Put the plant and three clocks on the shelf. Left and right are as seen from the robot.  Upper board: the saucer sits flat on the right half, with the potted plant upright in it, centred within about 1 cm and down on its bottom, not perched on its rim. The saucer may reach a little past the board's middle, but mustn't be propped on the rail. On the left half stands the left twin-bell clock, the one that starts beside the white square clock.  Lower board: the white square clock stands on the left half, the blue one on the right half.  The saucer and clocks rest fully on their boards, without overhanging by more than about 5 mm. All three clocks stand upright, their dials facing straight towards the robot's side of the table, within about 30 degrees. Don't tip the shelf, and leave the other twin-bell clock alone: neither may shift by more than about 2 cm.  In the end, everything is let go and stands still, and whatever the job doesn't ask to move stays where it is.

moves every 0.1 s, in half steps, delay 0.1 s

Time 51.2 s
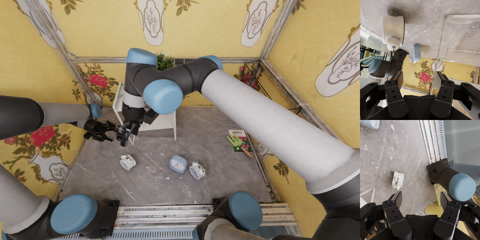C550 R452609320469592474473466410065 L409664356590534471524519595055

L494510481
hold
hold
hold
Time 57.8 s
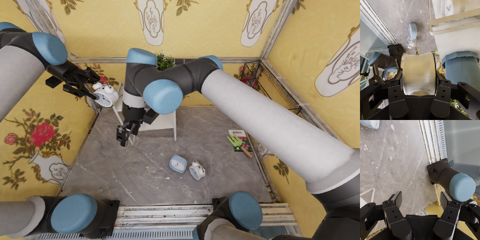C550 R452609320469592474473466410065 L423587365577562483519503598049

L560578705471470478490
L543562639478480485490
L520532565489492493490
L508510517
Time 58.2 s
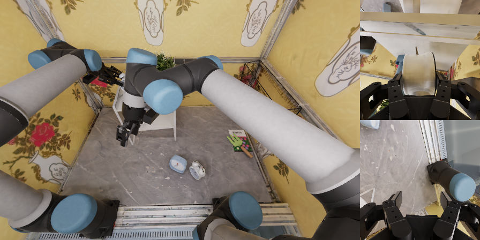C550 R452609320469592474473466410065 L433598397586550488503518598048

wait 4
L500504502
L500506502
L500508502
L498508500
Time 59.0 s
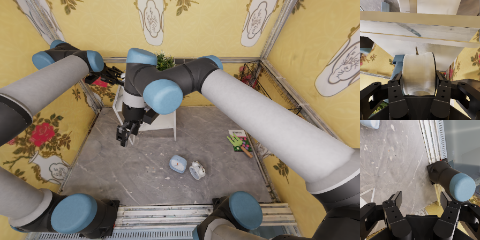C550 R452609320469592474473466410065 L433599398586549488503518598049

L498506500
L498506500
L500508500
L498510500
L498510500
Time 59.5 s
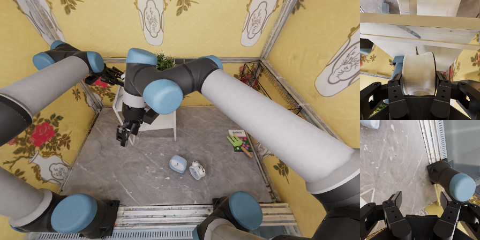C550 R452609320469592474473466410065 L433600398586549488503518598049

L498508502
L500508502
L498508502
L498508500
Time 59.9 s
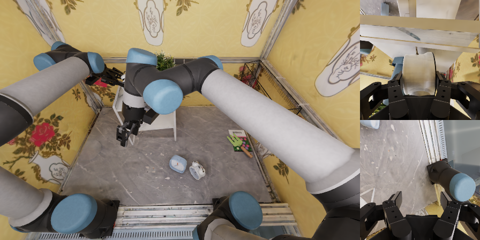C550 R452609320469592474473466410065 L433601398586549488503518598049

L498508500
L500508500
L500508500
L500508500
